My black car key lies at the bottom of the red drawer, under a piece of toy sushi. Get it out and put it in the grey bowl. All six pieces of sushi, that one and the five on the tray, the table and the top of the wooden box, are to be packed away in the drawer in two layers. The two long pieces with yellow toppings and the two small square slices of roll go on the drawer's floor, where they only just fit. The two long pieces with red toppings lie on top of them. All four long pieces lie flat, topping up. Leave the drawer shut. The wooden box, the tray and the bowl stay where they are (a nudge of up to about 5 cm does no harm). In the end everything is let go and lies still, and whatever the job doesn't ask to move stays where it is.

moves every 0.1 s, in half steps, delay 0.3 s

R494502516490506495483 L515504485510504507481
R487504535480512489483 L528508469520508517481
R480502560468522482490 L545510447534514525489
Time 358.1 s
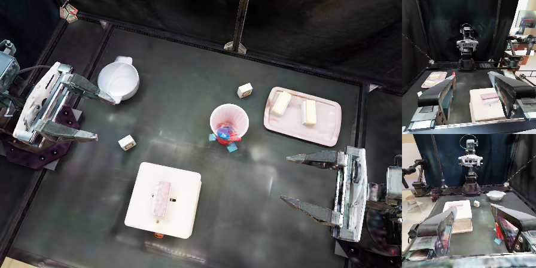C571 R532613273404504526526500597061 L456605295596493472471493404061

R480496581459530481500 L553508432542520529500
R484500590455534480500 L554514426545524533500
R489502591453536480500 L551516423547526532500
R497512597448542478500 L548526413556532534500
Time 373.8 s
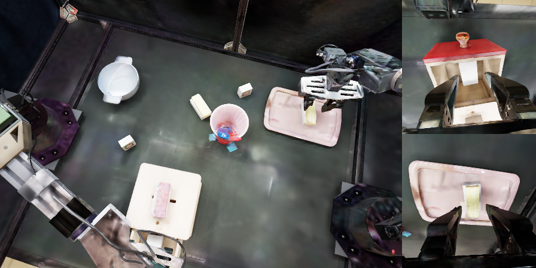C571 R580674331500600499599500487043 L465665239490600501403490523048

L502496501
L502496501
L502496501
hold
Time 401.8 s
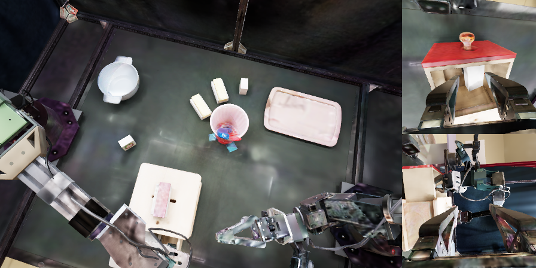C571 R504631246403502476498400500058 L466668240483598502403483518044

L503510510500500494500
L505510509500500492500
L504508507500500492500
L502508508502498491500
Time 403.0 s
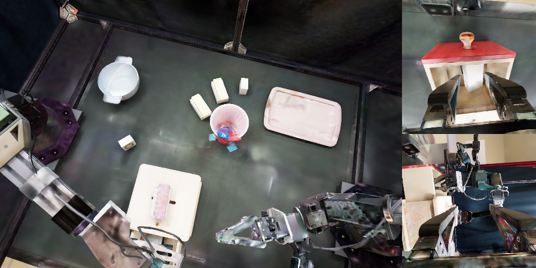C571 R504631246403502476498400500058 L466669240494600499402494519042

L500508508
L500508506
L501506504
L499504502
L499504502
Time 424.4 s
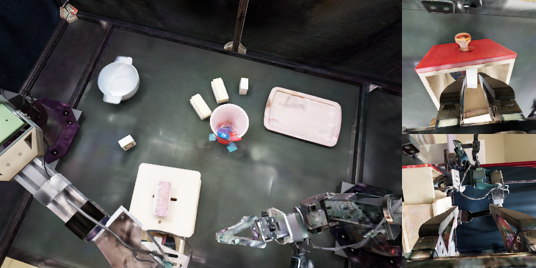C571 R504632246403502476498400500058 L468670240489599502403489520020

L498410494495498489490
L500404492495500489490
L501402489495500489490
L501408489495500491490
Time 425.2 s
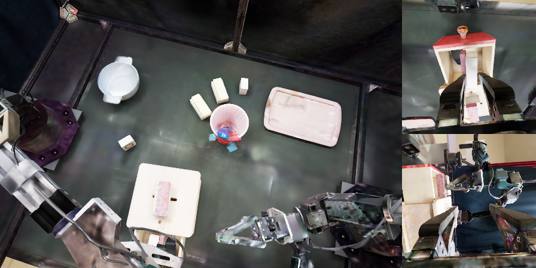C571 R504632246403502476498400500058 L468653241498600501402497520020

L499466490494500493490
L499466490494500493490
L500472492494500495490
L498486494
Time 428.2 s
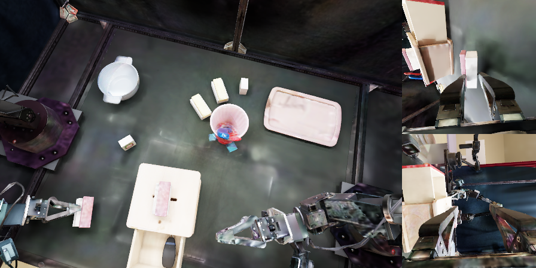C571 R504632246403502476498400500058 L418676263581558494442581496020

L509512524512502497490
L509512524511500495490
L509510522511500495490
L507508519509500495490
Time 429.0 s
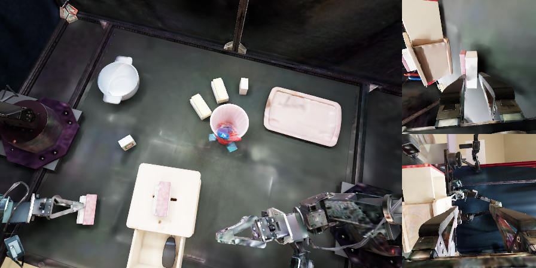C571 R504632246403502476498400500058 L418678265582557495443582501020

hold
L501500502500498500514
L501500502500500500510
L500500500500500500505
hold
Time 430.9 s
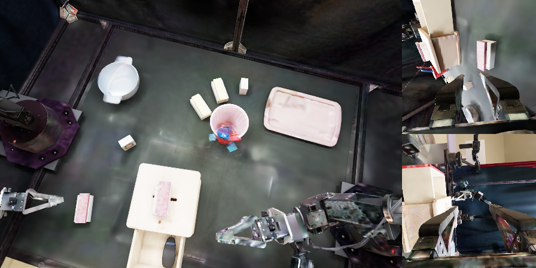C571 R504632246403502476498400500058 L411663267582558499443582506031

L628468432507478581500
L635474427493484585500
L642482421468498578500
L645490418449506569500
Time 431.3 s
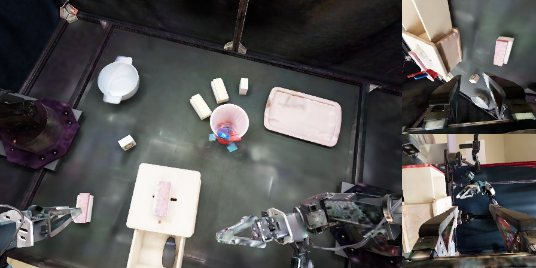C571 R504632246403502476498400500058 L427653260553582524415551511040

L641490418434512546500
L635490421429516529500
L603486433439512513500
L578482446451508504500
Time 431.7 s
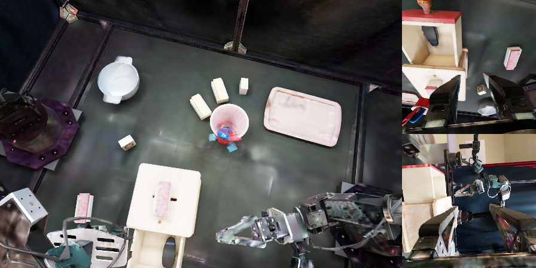C571 R504632246403502476498400500058 L452652250508599512401507509040

L545478460470506498500
L523476471482504495500
L512476478490502493500
L511476480492502494500
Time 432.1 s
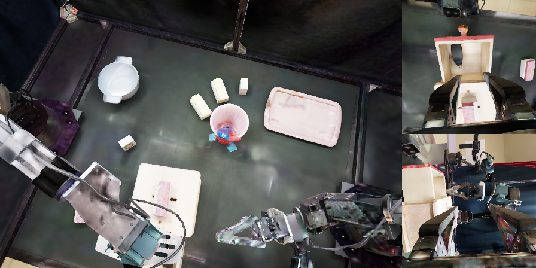C571 R504632246403502476498400500058 L468653243495598483401498515040

L511476482492500494500
L510474485492500494500
L507480488494500493500
L506484492496502495500
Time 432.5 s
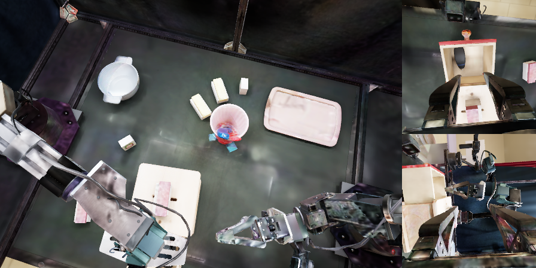C571 R504632246403502476498400500058 L469653242495598480401498516040

L502486493
L501488496
L498492499
L498494499
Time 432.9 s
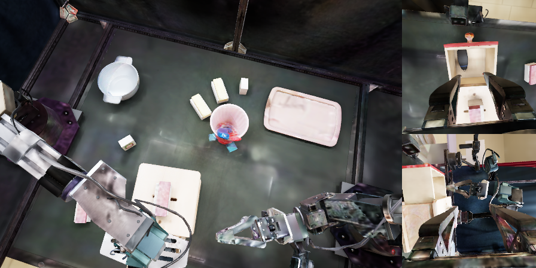C571 R504632246403502476498400500058 L471652240497597478401500516040

L498496499
L498498499
hold
hold
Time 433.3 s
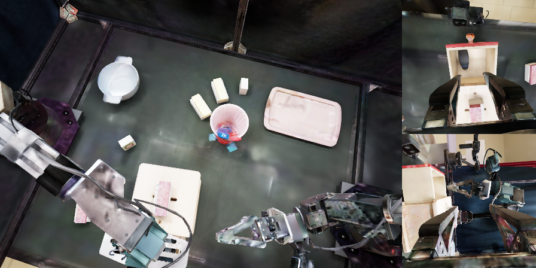C571 R504632246403502476498400500058 L471651240497597477401501516040

hold
L497516497505498490494
L498530494512494478494
L496552493522492467500
L493566492528492459500
L499572496523494466500
L504572499516498477500
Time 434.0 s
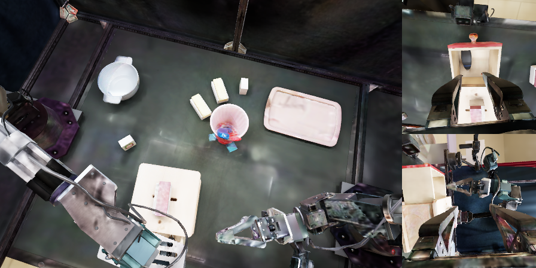C571 R504632246403502476498400500058 L471653239507598481401510514035

L512578507510498491500
L515586510508498498500
L512582513507496502500
L512572513505496503500
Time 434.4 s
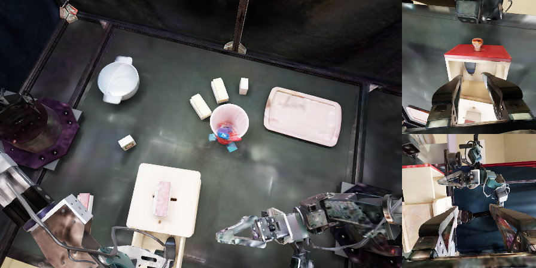C571 R504632246403502476498400500058 L471661236526596490405527513035

L508562514505496503500
L507556519506496505500
L501544516507496508500
L494536516508498512500
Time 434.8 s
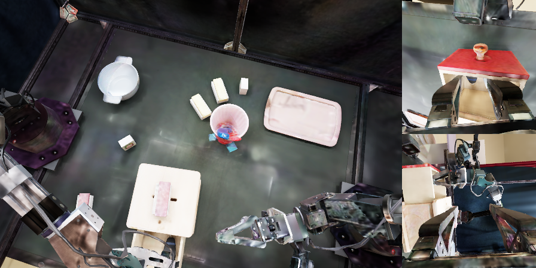C571 R504632246403502476498400500058 L473670235528596491405529513035

L492528515506498513500
L497520511503498512500
L498518513504496513500
L500516513506496513500
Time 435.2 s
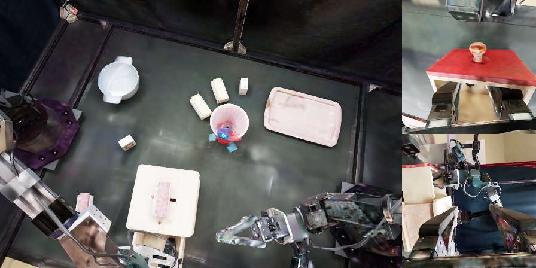C571 R504632246403502476498400500058 L472674236524597493404525514035

L500516515506496513500
L500516513504496513500
L500516513504496513500
L500516513504496515500
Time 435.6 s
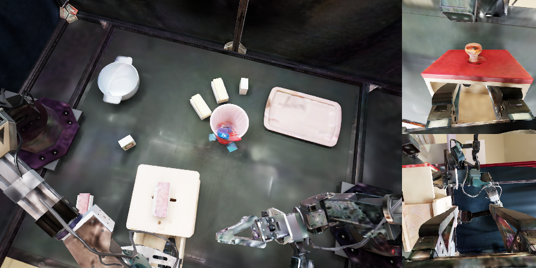C571 R504632246403502476498400500058 L471674236518598494403519514035

L500516513506498515500
L500516513506498513500
L500516513506498513500
L500516513504496513500
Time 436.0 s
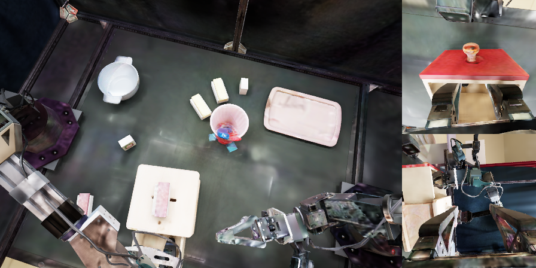C571 R504632246403502476498400500058 L470674236511599495402512514035

L504514513503496510500
L506516513504496505500
L505516511
L505518511
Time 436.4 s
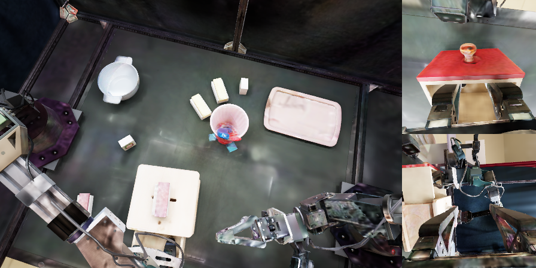C571 R504632246403502476498400500058 L469673236505600497401505515035

L505518511
L507512508
L504510507
L504508507
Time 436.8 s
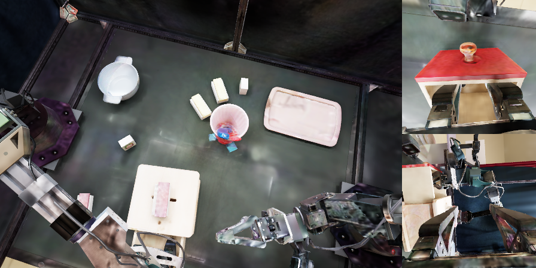C571 R504632246403502476498400500058 L469674236504600497401504514035

L502508506
L502508508
L502504506
L500502506
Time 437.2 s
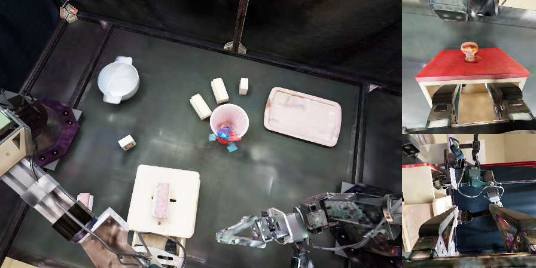C571 R504632246403502476498400500058 L469675236503600497401504514035

L502502506
L499502504
L499502504
L499502502
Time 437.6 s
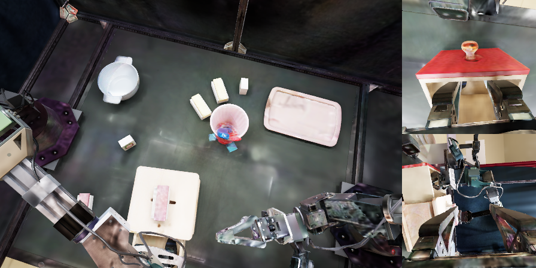C571 R504632246403502476498400500058 L469675237503600498401503514034

L498502501
hold
L498502501
L498502501
hold
L498502501
hold
L498492501
L500484500
L502466501491502498500
L506448498484504494500
L510420499472506489500
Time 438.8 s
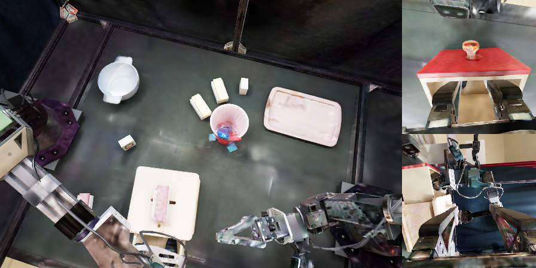C571 R504632246403502476498400500058 L469675237503600498401503513034

L513400494465510485500
L512398492465508485500
L510406491469508486500
L503436489478506490500
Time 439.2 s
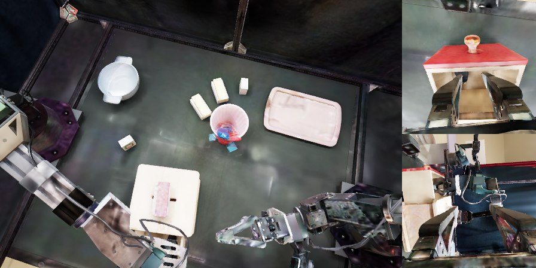C571 R504632246403502476498400500058 L471670240504599491401506514034

L497456484488504493500
L495470483492504494500
L493472483494504495500
L495472483494504495500
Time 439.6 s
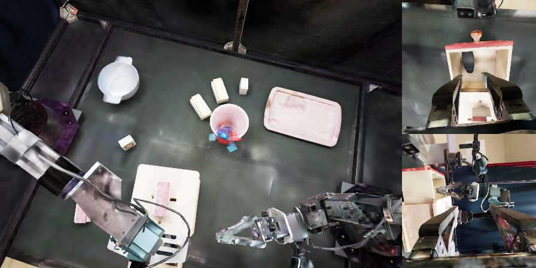C571 R504632246403502476498400500058 L473660242509597477402512515034

L493472483494504495500
L496478487494504495500
L496484487
L497492490
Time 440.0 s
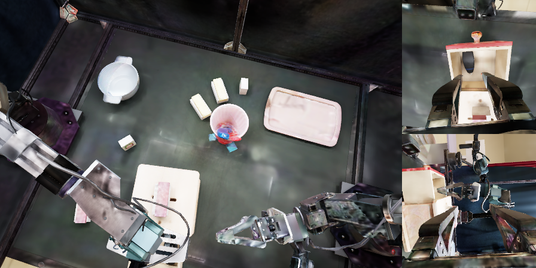C571 R504632246403502476498400500058 L473658242509597476402513515034

L498498494
hold
hold
hold
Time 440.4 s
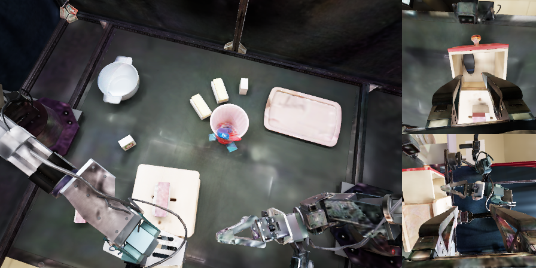C571 R504632246403502476498400500058 L473656240510596475402515516034

hold
R518496503 L499498498500500500506
R536492508 L500500500500498500506
R570486517 L521498500509496504500
R594484523 L541500498521494507500
R603484524 L563512501532492511500
R605488524 L571520502539490514500
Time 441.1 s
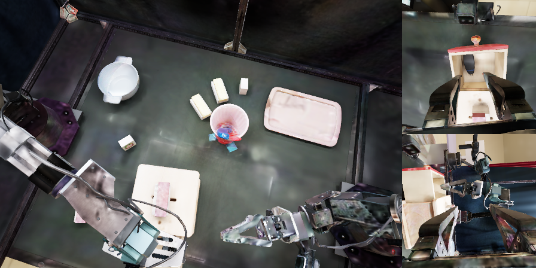C571 R508630247403502476498400500058 L473656240511596475403515516040

R582496518 L555540503532492509500
R560500512 L535560505521494507500
R532506501 L519574501511496503500
R513506496 L511580501505498503500
